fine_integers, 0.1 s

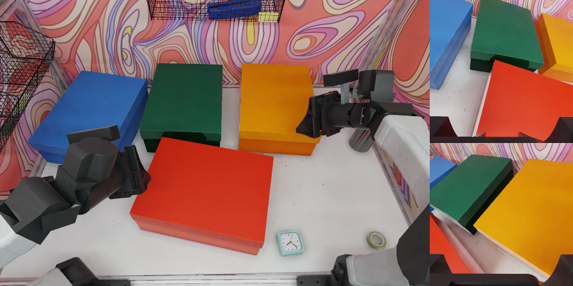R 361 -251 205, 62 52 -58, 49 -84 -23, 44. L 207 170 211, 76 -23 -61, -6 -96 28, 44. Camera -110 3 768, 60 -1 -80, -2 -100 1
36051,-25064,20510,-24148,-5076,-11156,4425,20663,16975,21105,25845,1001,12099,4425

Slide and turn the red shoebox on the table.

35819,-23425,17844,-22807,-6287,-10014,3949,17986,15453,18256,25886,2230,11588,4000
